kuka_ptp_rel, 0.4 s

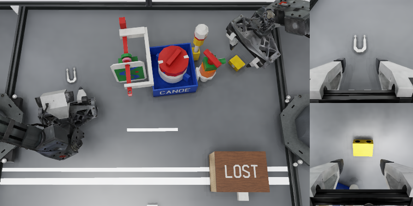R joints -50 0 39 5 50 89, 213 -262 62, -4 10 -99, -78 -62 -3, 63. L joints -15 21 47 55 72 -158, 109 238 41, 85 17 -49, 19 -98 -2, 50. Camera -158 -16 821, 29 1 -96, 0 -100 -1

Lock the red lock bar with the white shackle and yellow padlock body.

R: PTP_REL {A1 1.46, A2 2.07, A3 0.14, A4 -1.85, A5 -1.53, A6 2.97}
R: GRIP(63.9)
L: GRIP(50.0)
